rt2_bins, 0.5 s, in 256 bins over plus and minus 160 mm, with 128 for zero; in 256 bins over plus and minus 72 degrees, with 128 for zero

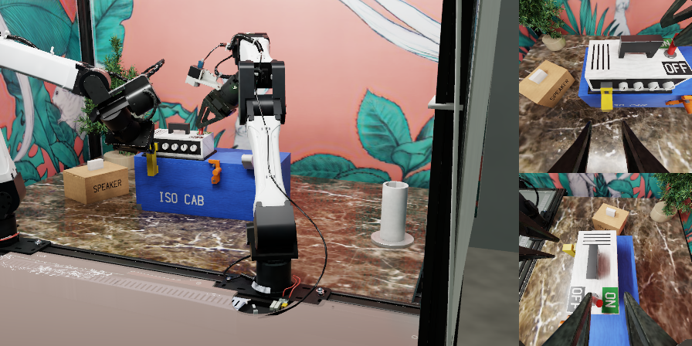R 393 16 217, -9 70 -71, 99 10 -2, 41. L 254 104 173, 77 7 -63, 8 -100 -2, 41. Camera -973 -642 518, 90 34 -27, 35 -94 0

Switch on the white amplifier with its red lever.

0 113 89 157 130 125 128 145 128 128 128 128 128 128 140
